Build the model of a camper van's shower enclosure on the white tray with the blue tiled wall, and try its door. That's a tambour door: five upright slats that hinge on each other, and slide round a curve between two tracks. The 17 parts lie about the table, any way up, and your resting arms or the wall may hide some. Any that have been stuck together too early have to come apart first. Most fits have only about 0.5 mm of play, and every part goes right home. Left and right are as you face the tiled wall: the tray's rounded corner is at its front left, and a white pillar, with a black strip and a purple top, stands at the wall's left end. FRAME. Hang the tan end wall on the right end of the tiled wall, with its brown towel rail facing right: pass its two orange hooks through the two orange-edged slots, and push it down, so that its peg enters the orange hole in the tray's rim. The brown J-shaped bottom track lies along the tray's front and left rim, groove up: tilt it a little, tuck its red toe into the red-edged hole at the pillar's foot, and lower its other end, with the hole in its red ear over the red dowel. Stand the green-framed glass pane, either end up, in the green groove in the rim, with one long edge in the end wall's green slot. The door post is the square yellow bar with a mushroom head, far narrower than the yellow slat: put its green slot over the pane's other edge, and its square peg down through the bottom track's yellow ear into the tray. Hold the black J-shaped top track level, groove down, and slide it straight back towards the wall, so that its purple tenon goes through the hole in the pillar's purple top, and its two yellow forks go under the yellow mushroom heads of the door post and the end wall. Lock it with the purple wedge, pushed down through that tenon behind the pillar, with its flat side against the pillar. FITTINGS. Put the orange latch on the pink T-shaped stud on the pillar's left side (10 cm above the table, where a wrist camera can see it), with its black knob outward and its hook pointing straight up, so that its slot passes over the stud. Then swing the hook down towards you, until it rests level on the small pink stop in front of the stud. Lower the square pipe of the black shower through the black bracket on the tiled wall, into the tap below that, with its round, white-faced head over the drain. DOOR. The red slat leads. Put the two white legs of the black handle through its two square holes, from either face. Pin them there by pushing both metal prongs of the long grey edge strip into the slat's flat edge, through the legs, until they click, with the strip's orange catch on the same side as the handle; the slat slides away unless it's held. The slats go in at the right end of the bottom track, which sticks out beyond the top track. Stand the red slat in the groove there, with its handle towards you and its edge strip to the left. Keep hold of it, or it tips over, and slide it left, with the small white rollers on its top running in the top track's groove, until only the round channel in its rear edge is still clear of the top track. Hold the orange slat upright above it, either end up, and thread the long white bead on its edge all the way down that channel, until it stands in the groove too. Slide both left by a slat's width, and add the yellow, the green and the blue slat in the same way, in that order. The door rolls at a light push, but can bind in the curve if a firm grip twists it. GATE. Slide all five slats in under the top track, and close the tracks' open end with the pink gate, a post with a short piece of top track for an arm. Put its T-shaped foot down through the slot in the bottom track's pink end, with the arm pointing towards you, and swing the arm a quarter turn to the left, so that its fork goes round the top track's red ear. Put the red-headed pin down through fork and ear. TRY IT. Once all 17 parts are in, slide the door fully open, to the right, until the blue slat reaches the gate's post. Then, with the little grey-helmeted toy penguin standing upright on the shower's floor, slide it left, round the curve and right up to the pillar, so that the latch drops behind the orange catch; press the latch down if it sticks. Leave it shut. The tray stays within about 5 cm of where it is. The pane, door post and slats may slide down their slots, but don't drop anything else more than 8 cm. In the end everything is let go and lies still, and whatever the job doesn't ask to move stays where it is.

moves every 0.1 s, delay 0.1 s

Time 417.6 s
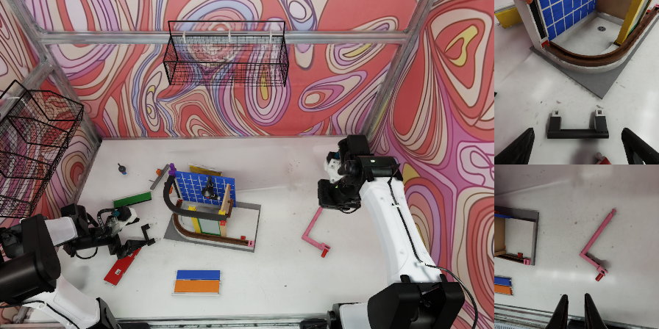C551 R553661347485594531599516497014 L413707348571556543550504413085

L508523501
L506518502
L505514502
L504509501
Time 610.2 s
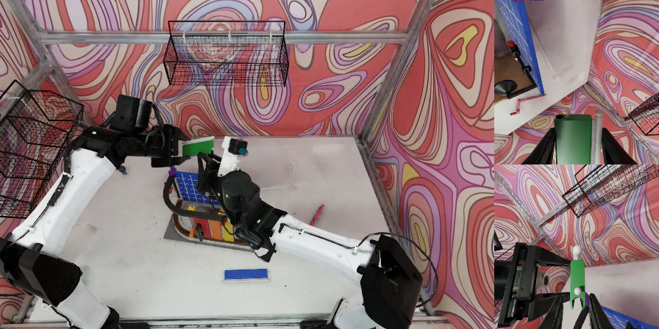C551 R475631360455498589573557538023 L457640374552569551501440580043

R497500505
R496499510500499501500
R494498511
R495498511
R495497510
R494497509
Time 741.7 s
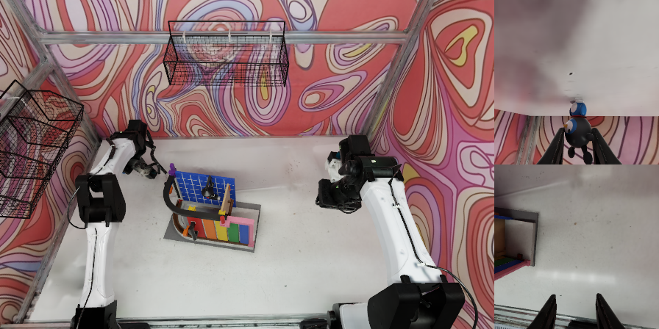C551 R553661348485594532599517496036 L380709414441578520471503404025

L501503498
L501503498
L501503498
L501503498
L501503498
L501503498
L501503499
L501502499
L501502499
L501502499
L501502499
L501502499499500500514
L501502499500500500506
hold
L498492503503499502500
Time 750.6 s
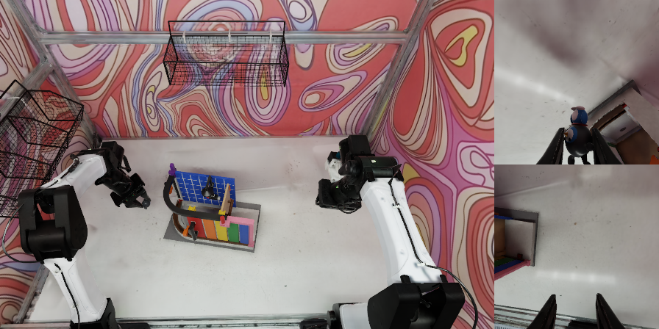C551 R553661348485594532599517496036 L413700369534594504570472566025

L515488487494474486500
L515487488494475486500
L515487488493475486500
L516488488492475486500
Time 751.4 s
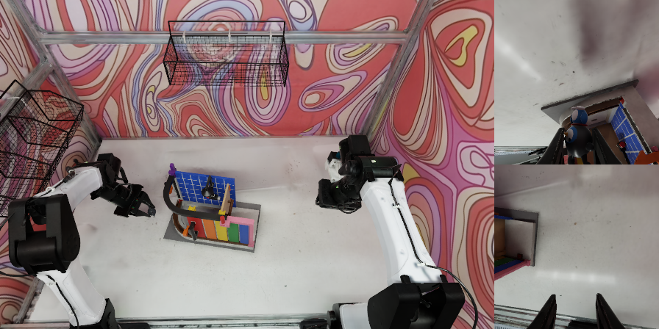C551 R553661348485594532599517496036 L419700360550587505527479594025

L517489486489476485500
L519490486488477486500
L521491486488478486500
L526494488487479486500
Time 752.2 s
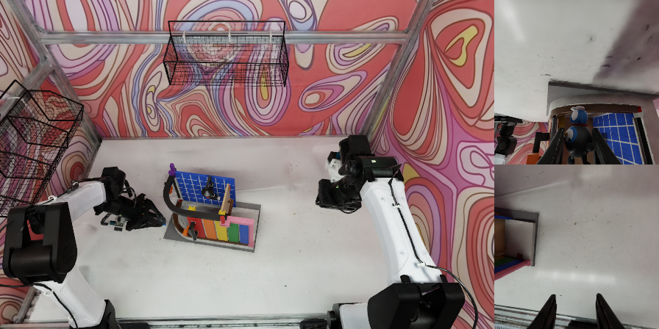C551 R553661348485594532599517496036 L430703353562578506489502599025

L520492500499495494500
L516491500500496495500
L515492498500497496500
L517493498501498496500
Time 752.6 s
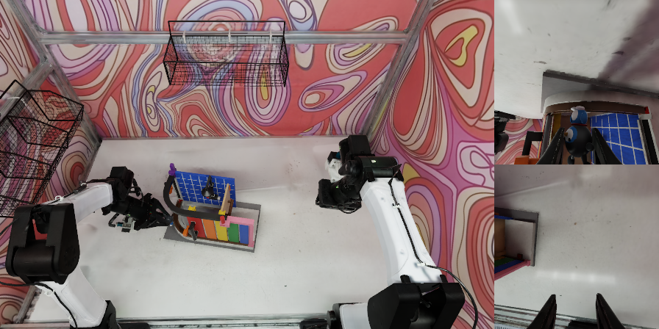C551 R553661348485594532599517496036 L433703354563577507484504599025

L519493498502499496500
L521492499502501495500
L523490500503501494500
L523489500504502493500
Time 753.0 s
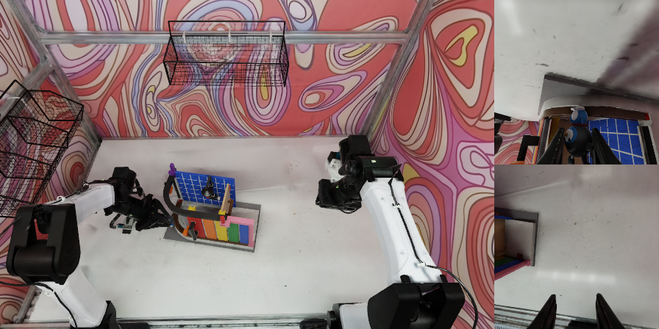C551 R553661348485594532599517496036 L434704354560579507482506598025

L522489500504502493500
L520488500504502492500
L520488500504503492500
L519488500504503492500
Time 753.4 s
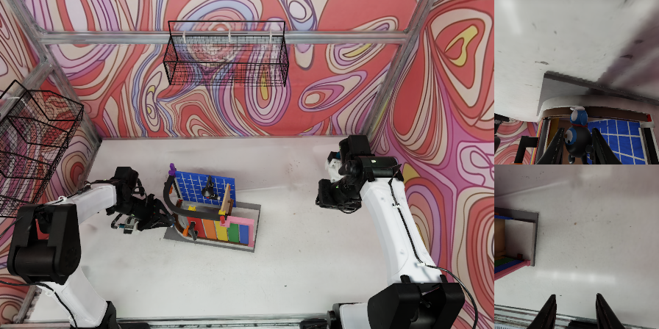C551 R553661348485594532599517496036 L435705354560580507481506598025

L519488499505503492500
L518488499504503492500
L515489499503502493500
L511490500502501493500
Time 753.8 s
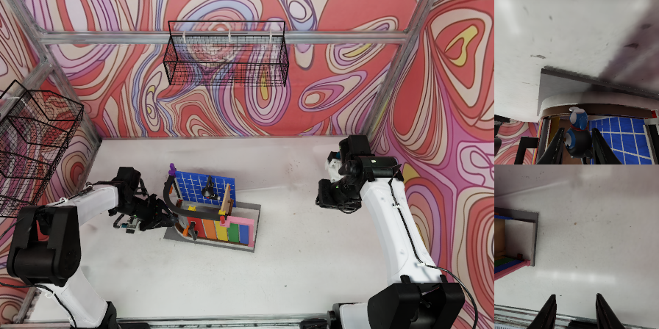C551 R553661348485594532599517496036 L438704354562578508484503599025

L504493500501500495500
L497498500
L491505497497498503500
L490507497497498505500
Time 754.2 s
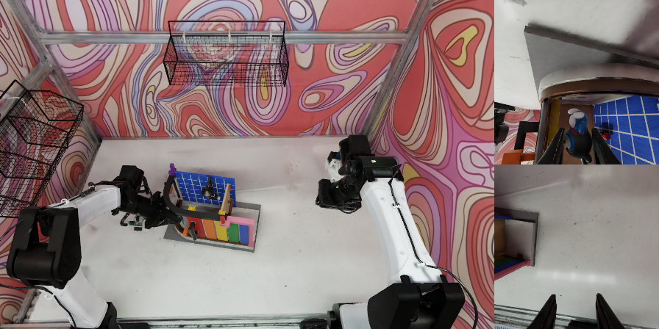C551 R553661348485594532599517496036 L442700355569572509487501599025

L489507497497498505500
L490507497497498505500
L492506498498498505500
L496505498499499504500
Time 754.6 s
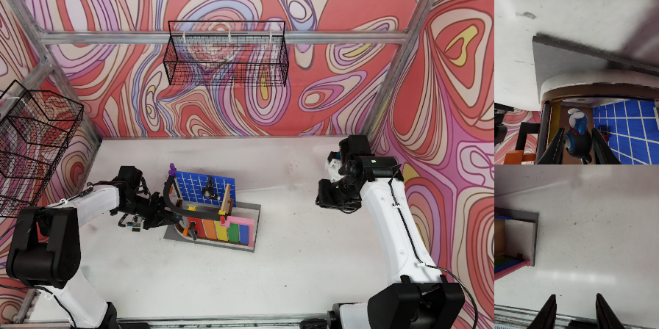C551 R553661348485594532599517496036 L440701354567574508485503599025

L498502499
hold
hold
L501499501
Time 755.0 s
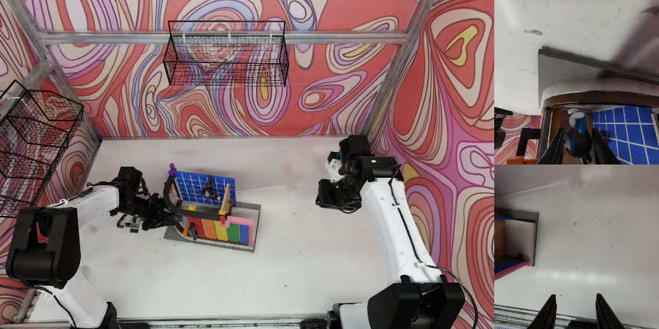C551 R553661348485594532599517496036 L439702354565575508484502599025

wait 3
L506498504500501498500
L511498509500502496500
L516498510501502494500
L521499511501502492500
L523503509501501493500
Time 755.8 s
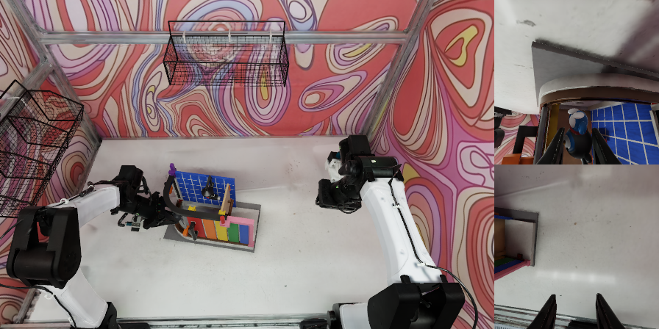C551 R553661348485594532599517496036 L442701355567574509485502599025

L523506509500501494500
L520509508500500496500
L516512506499500498500
L512511505
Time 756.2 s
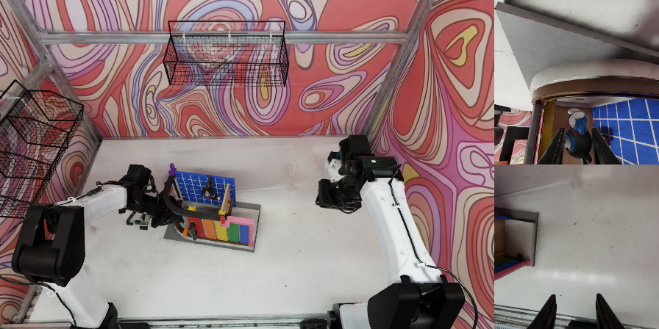C551 R553661348485594532599517496036 L448702357569572509485501599025

L509513503498500501500
L506515503498500503500
L505516502498500504500
L503517503498500504500
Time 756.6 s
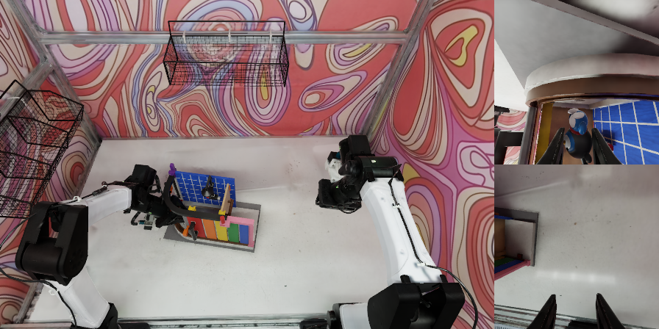C551 R553661348485594532599517496036 L449703357567573508486502599025

L501517504499500505500
L501515504499500504500
L501512504
L501509504
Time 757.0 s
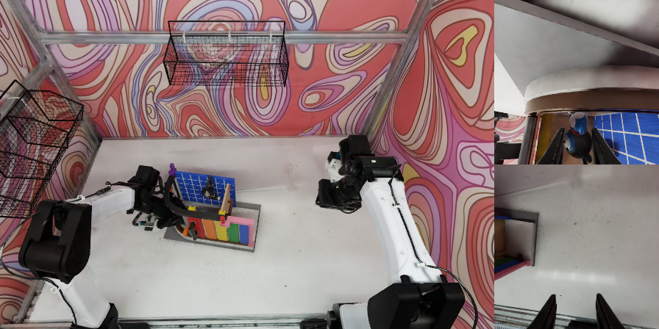C551 R553661348485594532599517496036 L450705357565576508485502599025

L501508504
L502508504
L502507503
L501503503
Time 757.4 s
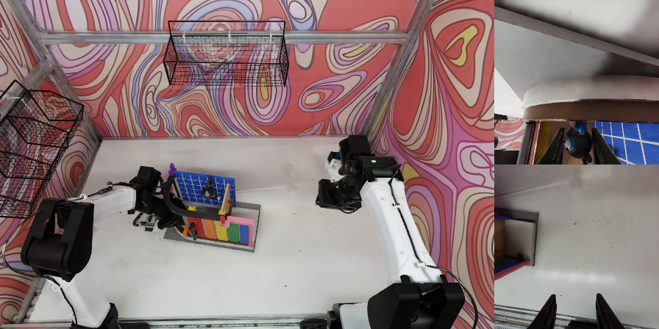C551 R553661348485594532599517496036 L450708357564576507485503599025

L501499503
L500499502
L500499502
hold
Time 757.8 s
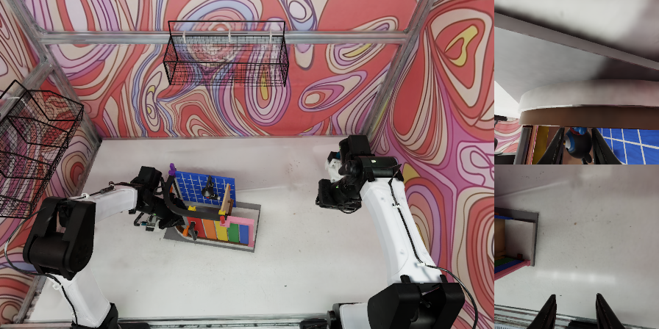C551 R553661348485594532599517496036 L450708358564576507485503599025

hold
L500501501500500500509
L500503500
L498504500
L496504500
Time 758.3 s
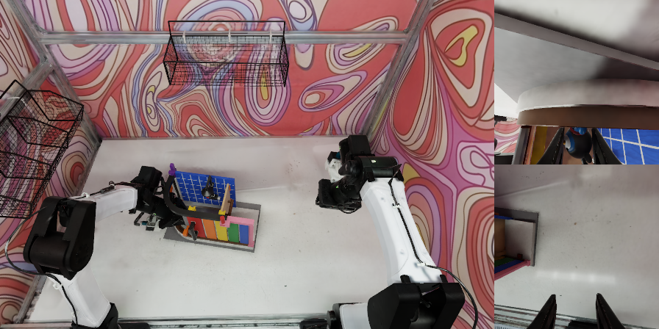C551 R553661348485594532599517496036 L450708358564576508485502599025

L495504500
L495504498
L493504498
L491504498
L492504498
L493504497
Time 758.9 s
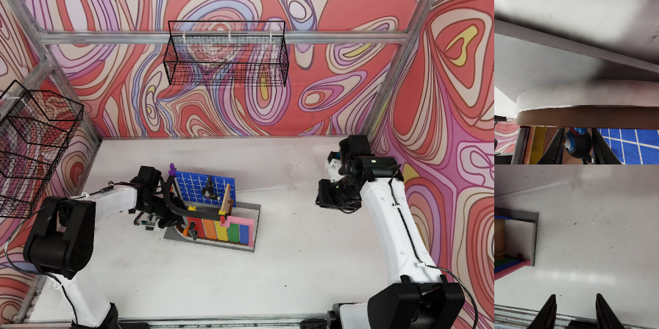C551 R553661348485594532599517496036 L449708359564576508485502599025

L495504496
L495504496
L495504496
L495504496
L496504496
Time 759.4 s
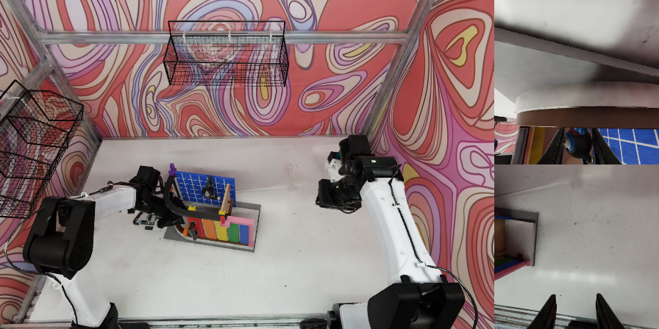C551 R553661348485594532599517496036 L448708359565576508486501599025

L497504495
L498503495
L498503496
L498503496
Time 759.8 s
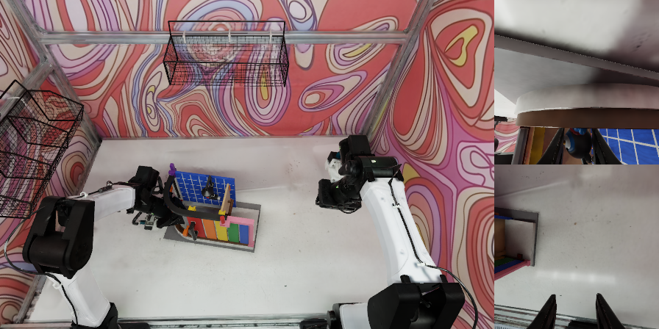C551 R553661348485594532599517496036 L448708359565576508486501599025

L499503496
L499503497
L499503497
L499503497
L499503497
L499503497
L499503497
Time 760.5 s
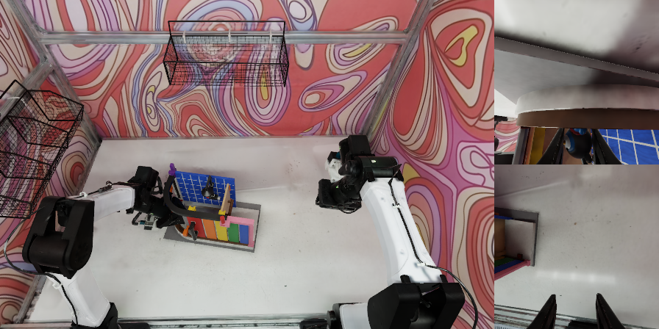C551 R553661348485594532599517496036 L448708359565575508486501599025

L500503497
L500502497
L500502497
L500502497
L502501497
L504500496
L505499497
L505498498
L506499498
L508499499
L507499499
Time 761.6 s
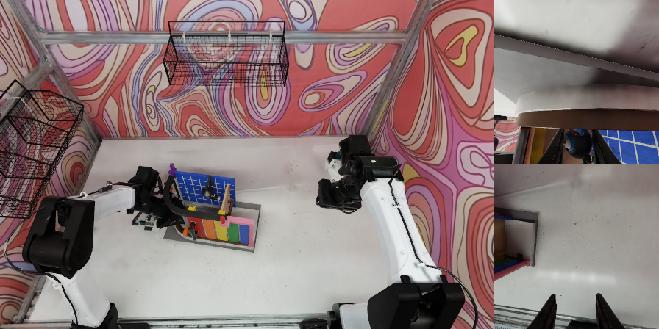C551 R553661348485594532599517496036 L449708358565576508486502599025

L506498500
L504498500
L504498501
L504498501
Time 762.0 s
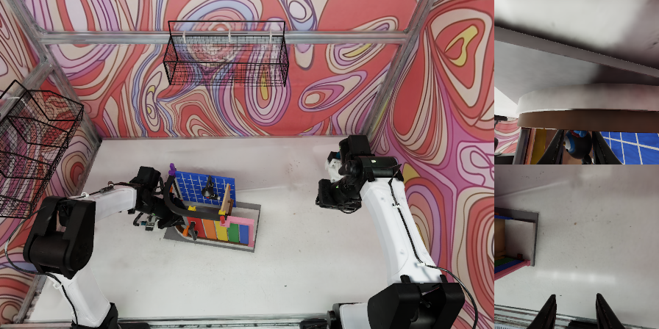C551 R553661348485594532599517496036 L449708358565576508486502599025

L504498501
L503498501
L502497502
L501497502
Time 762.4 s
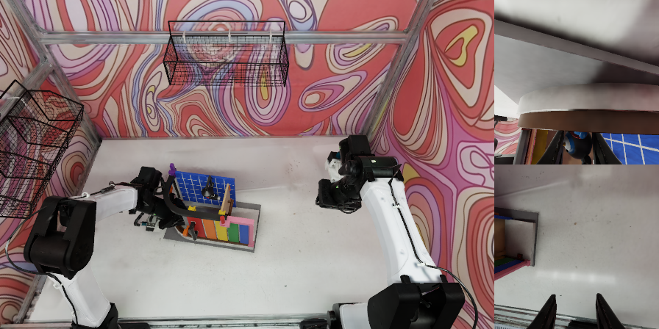C551 R553661348485594532599517496036 L450708358564576507485503599025

L501497502
L501497502
L501497502
L501497502
L501499502
L501500502
L499501503
L497501503
L495501503
L494501502
L494501501
L492501501
L493501501
L493501501
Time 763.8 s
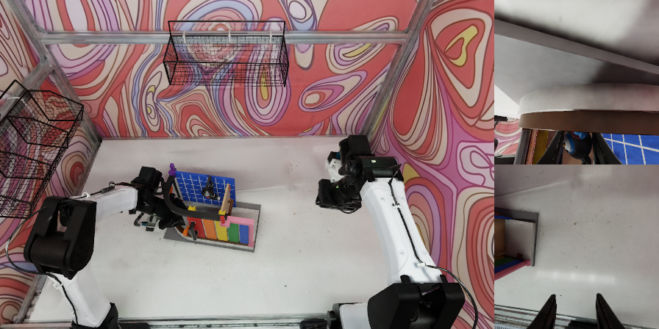C551 R553661348485594532599517496036 L450708358564576507486503599025

L494501501
L494501501
L494501501
L494501501
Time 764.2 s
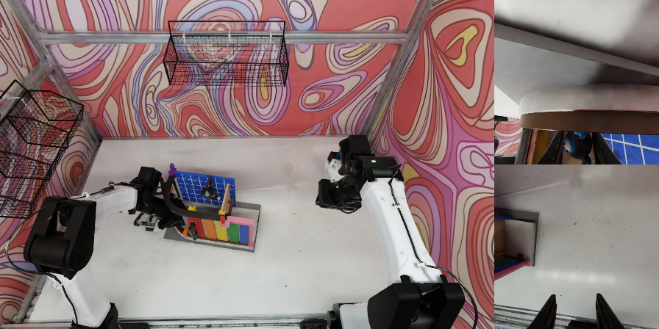C551 R553661348485594532599517496036 L449708358565576507486503599025

L495501501
L496502501
L497502500
L498502500
